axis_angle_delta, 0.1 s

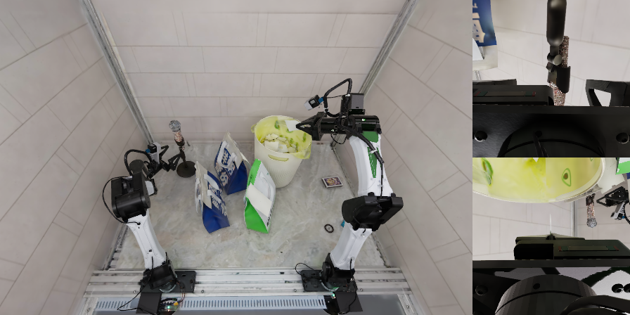R 459 -201 406, 51 75 -43, -83 56 0, 0. L 520 356 195, 78 -61 10, 62 78 -4, 89. Camera -131 56 899, 65 -1 -76, -1 -100 1

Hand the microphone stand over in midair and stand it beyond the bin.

right position: 0.2 -0.2 -0.4; rotation: 0.23 0.97 -0.06 1.0; gripper: 0.0
left position: 1.3 0.5 0.0; rotation: -0.02 -0.52 0.85 3.4; gripper: 8.9
